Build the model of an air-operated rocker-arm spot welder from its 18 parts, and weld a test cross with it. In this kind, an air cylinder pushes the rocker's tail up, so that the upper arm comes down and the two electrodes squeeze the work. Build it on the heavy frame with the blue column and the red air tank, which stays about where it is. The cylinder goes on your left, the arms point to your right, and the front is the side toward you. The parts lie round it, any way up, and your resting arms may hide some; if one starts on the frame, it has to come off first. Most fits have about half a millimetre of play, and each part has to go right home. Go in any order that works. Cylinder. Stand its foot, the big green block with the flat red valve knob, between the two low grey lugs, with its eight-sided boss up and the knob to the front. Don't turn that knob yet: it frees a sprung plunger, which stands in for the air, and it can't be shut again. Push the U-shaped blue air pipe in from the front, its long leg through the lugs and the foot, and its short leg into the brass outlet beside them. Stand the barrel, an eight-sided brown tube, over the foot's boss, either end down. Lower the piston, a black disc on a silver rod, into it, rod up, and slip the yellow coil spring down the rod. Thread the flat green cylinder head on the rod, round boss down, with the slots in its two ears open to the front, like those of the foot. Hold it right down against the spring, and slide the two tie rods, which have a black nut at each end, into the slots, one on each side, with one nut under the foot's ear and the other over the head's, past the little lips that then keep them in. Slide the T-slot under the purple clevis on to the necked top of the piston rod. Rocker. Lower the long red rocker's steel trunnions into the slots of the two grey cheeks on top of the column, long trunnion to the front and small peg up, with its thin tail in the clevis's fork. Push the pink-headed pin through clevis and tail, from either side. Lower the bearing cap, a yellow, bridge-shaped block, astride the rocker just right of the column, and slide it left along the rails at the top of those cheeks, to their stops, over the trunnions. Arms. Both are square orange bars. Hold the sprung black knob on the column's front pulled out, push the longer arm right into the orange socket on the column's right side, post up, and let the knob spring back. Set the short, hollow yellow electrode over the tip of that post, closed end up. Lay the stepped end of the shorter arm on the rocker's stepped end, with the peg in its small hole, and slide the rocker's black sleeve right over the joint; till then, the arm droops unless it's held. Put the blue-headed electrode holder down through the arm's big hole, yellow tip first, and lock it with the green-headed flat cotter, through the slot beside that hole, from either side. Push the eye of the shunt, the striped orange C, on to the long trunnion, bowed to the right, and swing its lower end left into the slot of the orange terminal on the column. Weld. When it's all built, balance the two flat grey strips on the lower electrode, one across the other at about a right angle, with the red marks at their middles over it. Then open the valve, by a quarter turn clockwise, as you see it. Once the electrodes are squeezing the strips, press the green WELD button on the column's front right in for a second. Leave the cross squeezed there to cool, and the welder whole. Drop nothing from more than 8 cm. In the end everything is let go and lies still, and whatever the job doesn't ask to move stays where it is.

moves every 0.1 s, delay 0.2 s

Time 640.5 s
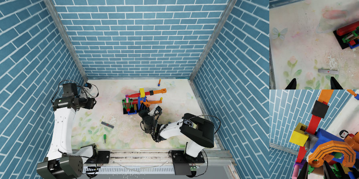C550 R514667359486505599546589502023 L427650353515579559597500476053

R495478504505500509490
R495478503505500509490
R495477503505500509490
R495477503505500509490
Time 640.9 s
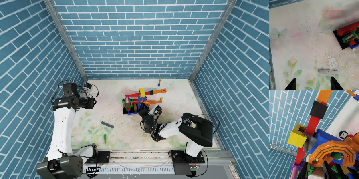C550 R514668360487505599546589502023 L427650353515579559597500476053

R496480503504500507490
R498487501502500505490
R500493501
R500496500
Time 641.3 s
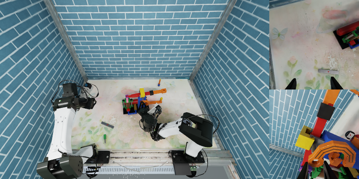C550 R512663361487501599540591505023 L427650353515579559597500476053

R500496500
R500496500
R500497500
hold
hold
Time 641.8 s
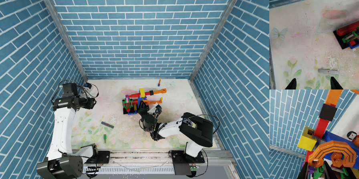C550 R512662361487500599539592506023 L427650353515579559597500476053

hold
hold
hold
hold
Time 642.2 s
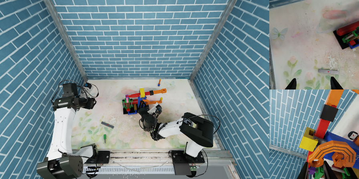C550 R512662361487500599538592506023 L427650353515579559597500476053

hold
hold
hold
hold
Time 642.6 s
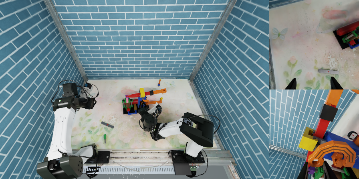C550 R512662361487500599539592505023 L427650353515579559597500476053

hold
hold
hold
hold
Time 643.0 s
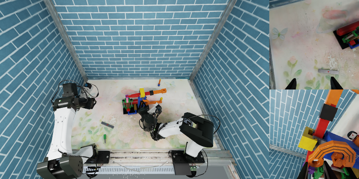C550 R512662361487500599539592505023 L427650353515579559597500476053

hold
hold
R500500501
R499501502
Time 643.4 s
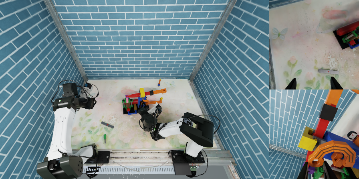C550 R512662361487500599539592505023 L427650353515579559597500476053

R499502503501499499490
R498503504
R498504504
R497505504
R497505503
R497506502
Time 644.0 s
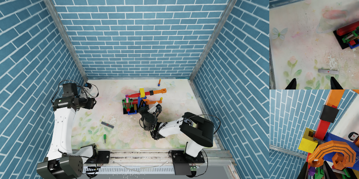C550 R513662362486500599538592506023 L427650353515579559597500476053

R497505501
R497505501
R498505501
R498505500
R499505500
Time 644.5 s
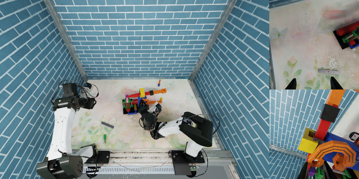C550 R512662363486500599538592506023 L427650353515579559597500476053

R499502500
hold
R500500501
R500501502
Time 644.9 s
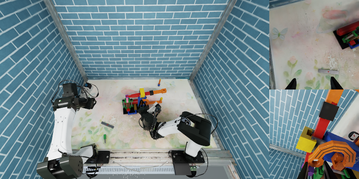C550 R512663363486499599539592506023 L427650353515579559597500476053

R500501503
R499501504
R499500504
R499500504
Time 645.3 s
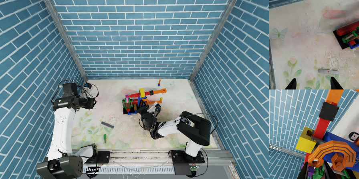C550 R512663364486499599540592506023 L427650353515579559597500476053

R499500505
R499501505
R499501504
R499500502
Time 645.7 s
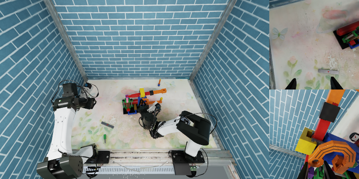C550 R512663365486499599539592507023 L427650353515579559597500476053

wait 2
R499500502
R499500504
R499500505
R499501505
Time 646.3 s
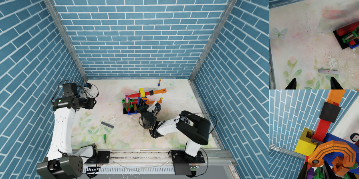C550 R512663366486499599539592507023 L427650353515579559597500476053

R499500503
hold
hold
hold
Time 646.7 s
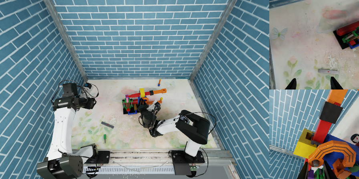C550 R511663367486499599540592506023 L427650353515579559597500476053

R499500500499499503490
R499500500499499506490
R499500500498499509490
R499499500498499510490
R499499499498499511490
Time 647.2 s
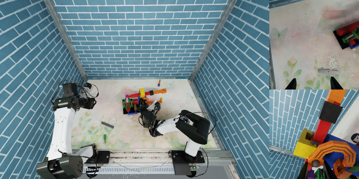C550 R511663367486499599538592506023 L427650353515579559597500476053

R499499499498499511490
R499499499498499511490
R499499499498499511490
R499499499498499511490
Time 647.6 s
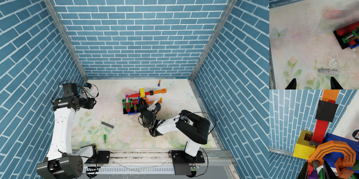C550 R511663367486499599529596505023 L427650353515579559597500476053

R498499499498498512490
R498499499498498512490
R498498499498498513490
R498498499498498514490
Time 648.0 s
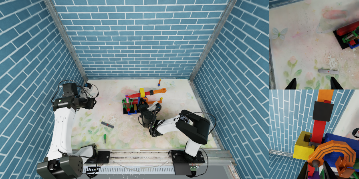C550 R512663367487499599523597504023 L427650353515579559597500476053

R498498499498498515490
R498498500498498514490
R498498500498498512490
R498499500498498509490
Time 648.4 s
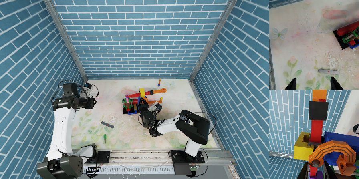C550 R511663367487499599514599503023 L427650353515579559597500476053

R498499500499498507490
R498499500499498504490
R498499500499498503490
R498499500499498503490
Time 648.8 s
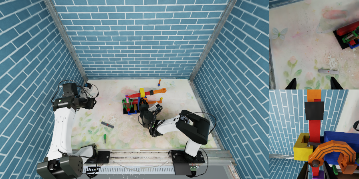C550 R511663367487499599508600502023 L427650353515579559597500476053

R498499500
R498499500
R498499499
R499499498500499500490
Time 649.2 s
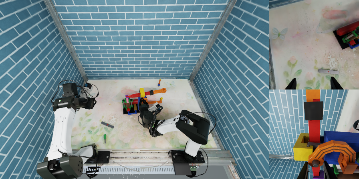C550 R511663367487499599506600502023 L427650353515579559597500476053

R500499497
R500499497
R500499497
R500499497
R500499497
R500499497
R501499498
R502500499
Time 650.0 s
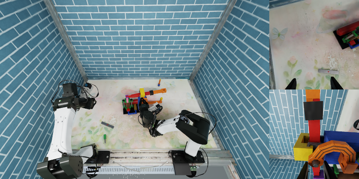C550 R511662367486499599506600502023 L427650353515579559597500476053

R502500499
R502500499
R502500499
R502500500
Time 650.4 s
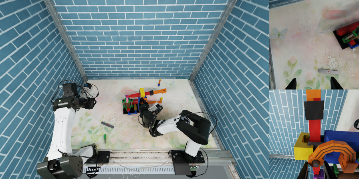C550 R511662367486499599506600502023 L427650353515579559597500476053

R503500500
R503500500
R502500500
hold
